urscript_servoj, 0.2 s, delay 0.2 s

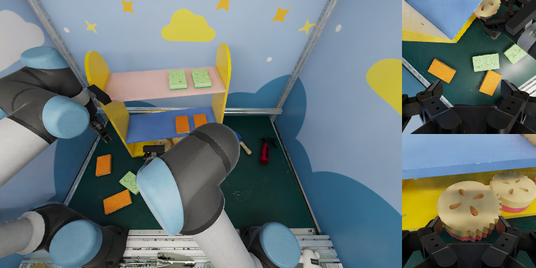R joints -133 -53 121 -201 -124 31, 419 144 71, 79 4 -61, 4 -100 -1, 80. L joints -203 -117 114 -88 -90 17, 330 311 328, 2 0 -100, -64 -77 -1, 85. Camera -49 -58 800, 63 -1 -78, 0 -100 2
servoj([-2.3183, -0.9257, 2.1197, -3.5096, -2.1597, 0.5475]) # right
rq_move(16) # right
servoj([-3.5459, -2.0453, 1.9979, -1.5392, -1.5665, 0.2924]) # left
rq_move(0) # left

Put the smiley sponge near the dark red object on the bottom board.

servoj([-2.4096, -0.8071, 2.0438, -3.6720, -2.0099, 0.3500]) # right
rq_move(135) # right
